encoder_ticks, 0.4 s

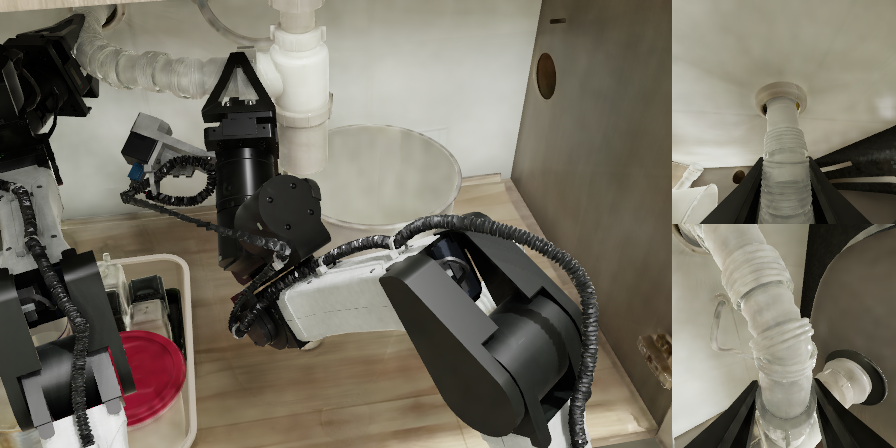R joints 36 120 78 81 33 -115, 492 70 405, 84 -7 53, -53 5 85, 54. L joints 16 149 142 21 42 -108, 696 248 367, 87 -45 18, -8 22 97, 40. Camera -162 88 772, 74 -13 -65, -17 -98 0
2452,3408,2934,2970,2423,745,54,2226,3748,3666,2285,2530,814,40

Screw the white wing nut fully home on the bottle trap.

2453,3420,2944,2992,2425,737,80,2226,3748,3666,2285,2530,814,0
